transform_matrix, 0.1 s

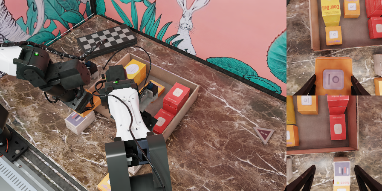R 270 -81 118, 38 -2 -92, -2 -100 1, 83. L 228 109 132, 47 -4 -88, -4 -100 2, 62. Camera -98 -377 813, 52 39 -76, 60 -80 0
right matrix: 0.924 -0.020 0.382 0.270 -0.016 -1.000 -0.016 -0.081 0.383 0.008 -0.924 0.118; gripper: 0.083
left matrix: 0.883 -0.045 0.466 0.228 -0.032 -0.999 -0.035 0.109 0.468 0.016 -0.884 0.132; gripper: 0.062

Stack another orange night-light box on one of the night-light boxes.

right matrix: 0.872 0.031 0.489 0.356 0.032 -0.999 0.006 -0.044 0.489 0.010 -0.872 0.122
left matrix: 0.875 -0.009 0.484 0.144 -0.011 -1.000 0.001 0.134 0.484 -0.006 -0.875 0.128; gripper: 0.055
